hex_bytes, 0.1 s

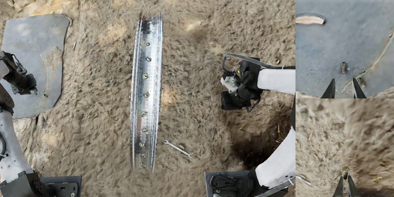R 313 788 245, -14 99 -3, 98 14 13, 6. L -551 947 373, 0 100 0, 89 0 45, 26. Camera 870, 1 94 33, 100 -1 0

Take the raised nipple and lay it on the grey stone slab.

7C372E7748AA82C821FFF78087C70E7757C6822B7C
